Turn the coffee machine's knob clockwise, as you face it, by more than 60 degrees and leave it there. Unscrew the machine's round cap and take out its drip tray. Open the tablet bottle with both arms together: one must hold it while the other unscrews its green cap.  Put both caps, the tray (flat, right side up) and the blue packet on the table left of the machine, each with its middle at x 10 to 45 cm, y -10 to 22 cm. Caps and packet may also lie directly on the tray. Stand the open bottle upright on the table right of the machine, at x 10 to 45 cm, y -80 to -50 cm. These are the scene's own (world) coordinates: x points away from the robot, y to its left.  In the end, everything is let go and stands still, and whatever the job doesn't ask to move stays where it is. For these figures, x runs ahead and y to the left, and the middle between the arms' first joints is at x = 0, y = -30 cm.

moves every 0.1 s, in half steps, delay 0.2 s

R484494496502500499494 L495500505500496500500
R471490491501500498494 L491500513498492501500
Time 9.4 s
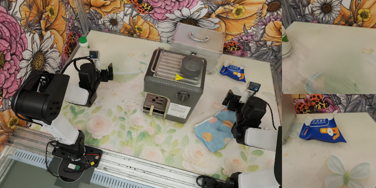C557 R612668358535533588593498463097 L454666401510528595599500489096

R447480479505500496487 L486502518498490501500
R433468469509500495487 L484500525498486501500
R432464465509502495487 L480500526498484499500
R441464458510506497487 L475500530498480499500
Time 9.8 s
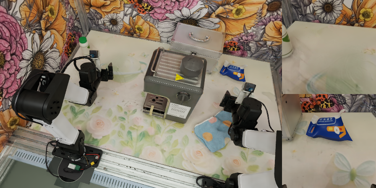C557 R604666356533531589594496467080 L453667402508529595600500492096

R445468453510508497487 L472502533498478499500
R448472446510508497487 L468504536498476499500
R470484459506510498487 L472504526498480499500
R475482455506510498487 L470502527498480499500
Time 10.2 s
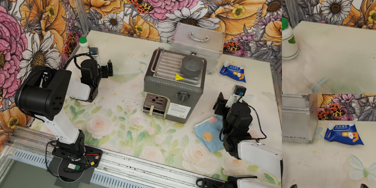C557 R591659350530524592595496470061 L451667407501530595600500499096

R473482447506508498487 L469502531498478499500
R457476435508504498490 L467502538496476499500
R474482451506506498495 L473504528498480499500
R482488449505508496500 L470506525496478499500
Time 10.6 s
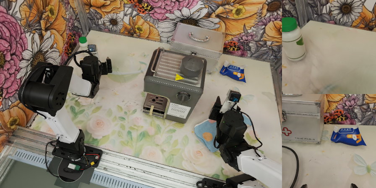C557 R583655342529518594596496472042 L448667411493531595600500507096

R480492443503506495500 L468508526496476499500
R466482430507502496500 L464508535496474499500
R484484448506504498500 L470504527498480499500
R486488450505504496500 L468506526498478499500
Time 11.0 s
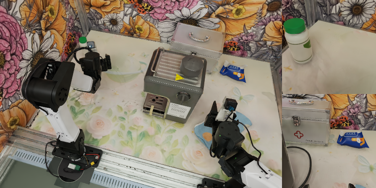C557 R575650334525512596597497475041 L445667416485532593599500516096

R483490447505502495500 L466508526496476501500
R462488438507494494500 L464508535496474501500
R458480445507494496500 L462508533496474501500
R456478454507494496500 L461508532496472499500
